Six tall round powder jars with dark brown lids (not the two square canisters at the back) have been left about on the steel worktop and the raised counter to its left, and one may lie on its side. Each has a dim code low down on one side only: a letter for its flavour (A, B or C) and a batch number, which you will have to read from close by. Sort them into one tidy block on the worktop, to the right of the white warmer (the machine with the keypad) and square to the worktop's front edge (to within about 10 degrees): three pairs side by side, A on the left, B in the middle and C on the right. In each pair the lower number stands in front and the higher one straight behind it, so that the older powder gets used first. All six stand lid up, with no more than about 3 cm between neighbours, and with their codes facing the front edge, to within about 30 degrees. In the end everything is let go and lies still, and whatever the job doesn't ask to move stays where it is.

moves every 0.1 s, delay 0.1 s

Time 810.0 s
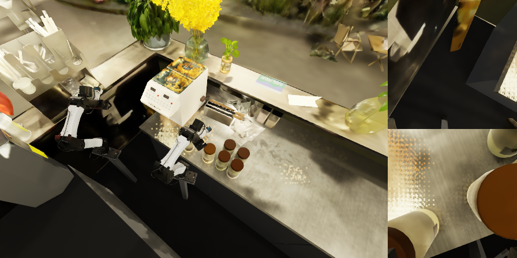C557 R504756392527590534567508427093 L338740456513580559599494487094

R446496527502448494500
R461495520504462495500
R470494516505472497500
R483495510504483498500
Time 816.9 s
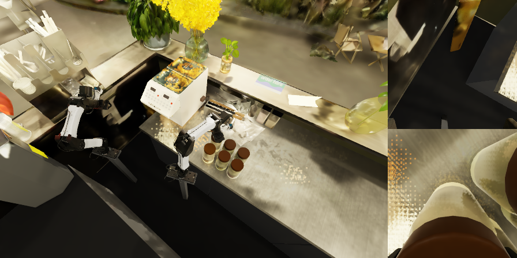C557 R541769403518598506531500405081 L338740456513580559599494487094

R496524496493500508490
R496522496494500507514
R495519496495500507513
R495518496495500506512
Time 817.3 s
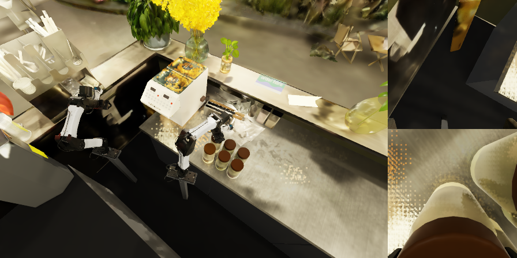C557 R542770404517598505530499405093 L338740456513580559599494487094

R494518496495500507500
R493518495494500507500
R493518495494500507500
R492505496498499503500
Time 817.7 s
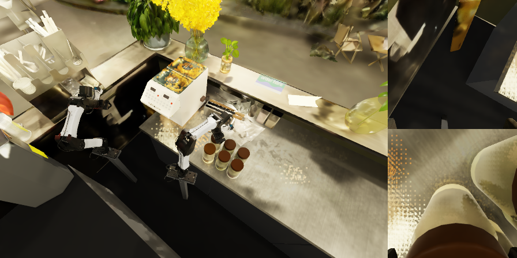C557 R542771404517599504530499405093 L338740456513580559599494487094

R492488497503499499500
R490473497507499494500
R488462496509498491500
R484459502510495487500
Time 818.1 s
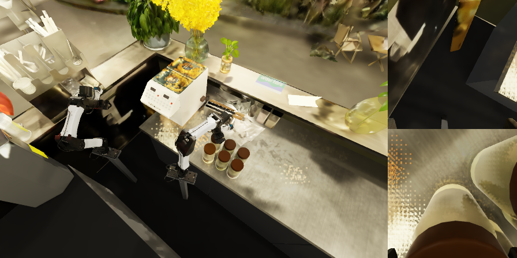C557 R542766403521597509530502405093 L338740456513580559599494487094

R481463508509492486500
R476461523508486482500
R476456535509483477500
R480460534509485479500
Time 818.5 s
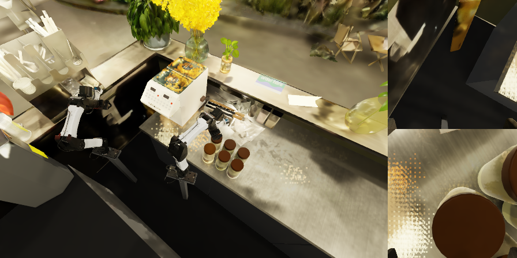C557 R534753409535591521542505410093 L338740456513580559599494487094

R486464527509488482500
R496475514506494488500
R501484507504497492500
R502489504503498494500
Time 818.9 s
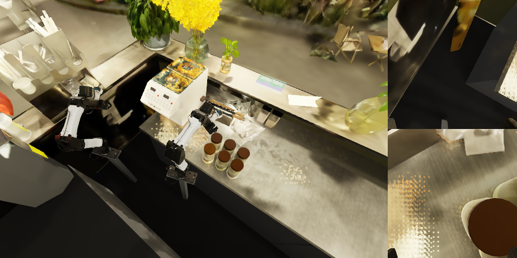C557 R531746414543585529550504414093 L338740456513580559599494487094

R501490504503498496500
R500491504503498496500
R499491504502497496500
R499492503502498497500
